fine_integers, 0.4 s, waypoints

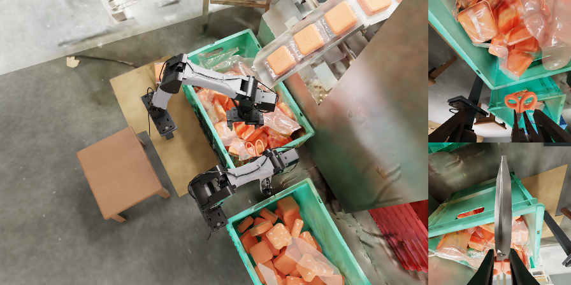R 252 -189 416, 5 29 -95, -94 32 5, 22. L 262 -43 473, -13 -23 -97, 89 -45 -1, 91. Camera -36 -352 1662, 13 25 -96, 88 -48 0
25199,-18920,41577,-16808,23727,3098,2174,26217,-4261,47306,25449,15755,-3495,9147

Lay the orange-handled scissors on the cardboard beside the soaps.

25693,-18775,42416,-15968,23881,2560,0,28461,-8383,47064,25282,15965,-3410,9200
